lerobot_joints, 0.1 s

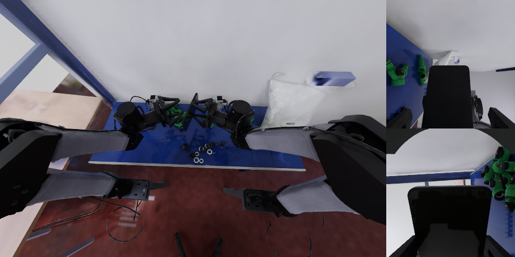R joints 33 103 41 57 -34 89, 330 25 174, 38 92 -7, -7 -5 -100, 82. L joints -17 90 24 64 41 -91, 330 99 180, 54 -84 -5, 6 -2 100, 92. Camera 49 4 562, 44 5 -90, 8 -100 -2
{"right_j1.pos": 33.2, "right_j2.pos": 103.0, "right_j3.pos": 41.0, "right_j4.pos": 57.4, "right_j5.pos": -34.4, "right_j6.pos": 88.8, "right_grip.pos": 89, "left_j1.pos": -16.7, "left_j2.pos": 90.1, "left_j3.pos": 24.3, "left_j4.pos": 63.8, "left_j5.pos": 40.6, "left_j6.pos": -91.1, "left_grip.pos": 100}

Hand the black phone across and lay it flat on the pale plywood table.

{"right_j1.pos": 33.5, "right_j2.pos": 102.2, "right_j3.pos": 40.8, "right_j4.pos": 59.8, "right_j5.pos": -33.7, "right_j6.pos": 88.9, "right_grip.pos": 44, "left_j1.pos": -16.8, "left_j2.pos": 90.1, "left_j3.pos": 24.3, "left_j4.pos": 66.5, "left_j5.pos": 41.0, "left_j6.pos": -91.1, "left_grip.pos": 100}
